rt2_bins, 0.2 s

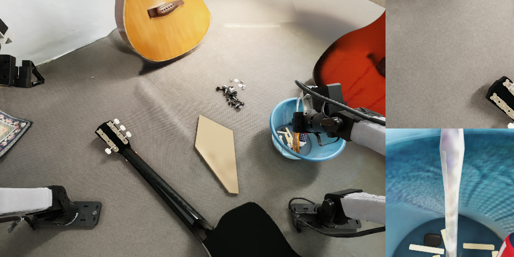R 297 -358 80, 52 -2 -86, -2 -100 1, 6. L 277 446 313, 48 1 -88, -1 -100 -2, 92. Camera -84 5 707, 49 1 -87, 1 -100 0

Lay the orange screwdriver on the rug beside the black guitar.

0 130 128 134 128 127 128 255 128 128 128 128 128 128 0
